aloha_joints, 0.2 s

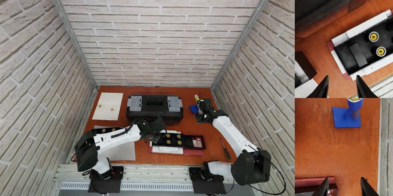R joints 8 75 59 -48 19 -5, 311 -318 157, 45 -27 -86, 6 -94 33, 47. L joints -61 88 68 -51 -11 -30, 193 23 138, 32 -20 -93, -49 -87 2, 43. Camera -118 60 895, 63 0 -78, 1 -100 1
[-1.064, 1.529, 1.187, -0.888, -0.189, -0.529, 0.46, 0.134, 1.304, 1.031, -0.843, 0.327, -0.086, 0.51]

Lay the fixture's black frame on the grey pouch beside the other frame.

[-1.101, 1.596, 1.256, -0.912, -0.281, -0.697, 0.47, 0.089, 1.166, 0.905, -0.809, 0.219, -0.056, 0.44]
